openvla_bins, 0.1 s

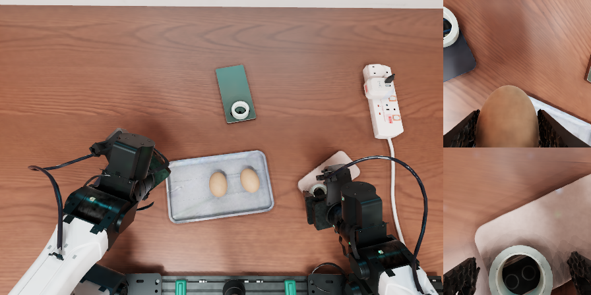R 230 105 764, -15 -34 93, 97 -21 8, 72. L -151 38 708, 8 -25 97, 76 -61 -22, 43. Camera 785, 1 -32 -95

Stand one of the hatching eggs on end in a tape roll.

128 128 128 128 128 128 193 122 126 128 118 132 118 103
